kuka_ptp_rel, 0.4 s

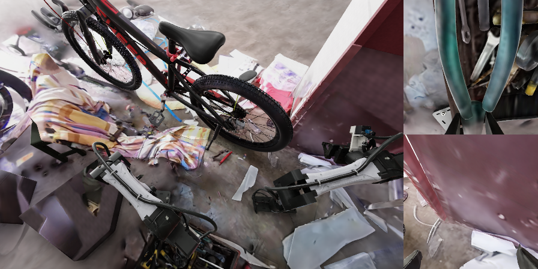R joints -74 66 78 -78 -52 -60, 185 -478 309, 83 -4 -56, -4 -100 1, 92. L joints -127 78 70 -79 0 -11, -133 127 161, -3 -5 -100, -90 43 0, 24. Camera -156 38 916, 51 3 -86, 6 -100 0

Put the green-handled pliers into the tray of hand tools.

R: GRIP(91.8)
L: PTP_REL {A1 -2.71, A2 2.66, A3 -6.08, A4 8.47, A5 -0.75, A6 -2.89}
L: GRIP(0.0)
